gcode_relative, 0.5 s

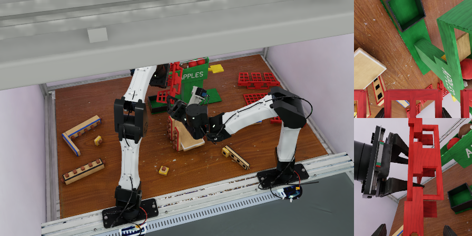R 281 65 254, 98 20 -7, 10 -70 -70, 60. L 402 76 253, 35 -33 -88, 81 -36 46, 47. Camera -598 311 1164, 65 -19 -74, -27 -96 1

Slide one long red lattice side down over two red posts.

T1 G91 G1 X8.7 Y1.9 Z-0.9 A0.0 B0.0 C0.0 S60.4
T2 G91 G1 X0.0 Y0.0 Z0.0 A0.0 B0.0 C0.0 S1.8
